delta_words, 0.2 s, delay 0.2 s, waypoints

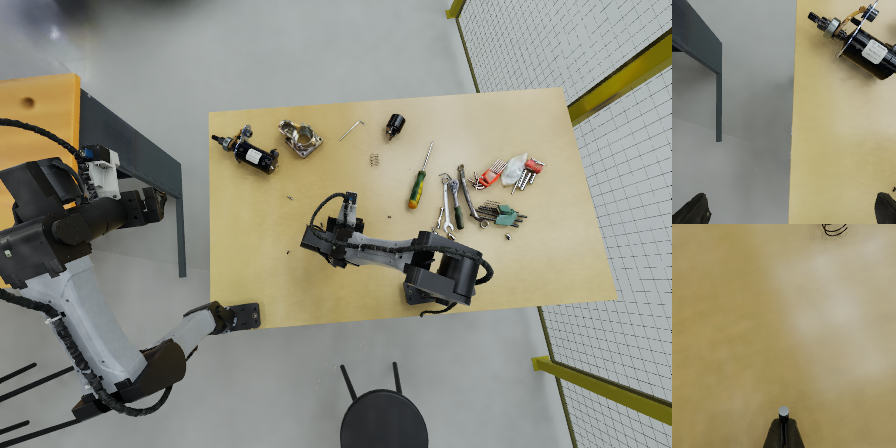R 35 874 197, 14 70 70, 98 0 -20, 4. L -400 591 161, -7 88 48, 99 0 13, 93. Camera 915, 0 98 19, 100 0 0

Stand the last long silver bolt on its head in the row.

R left 38 up 34 near 20 tipaway 29 ccw 14 tipleft 2 close 4 L right 0 tipaway 0 open 1
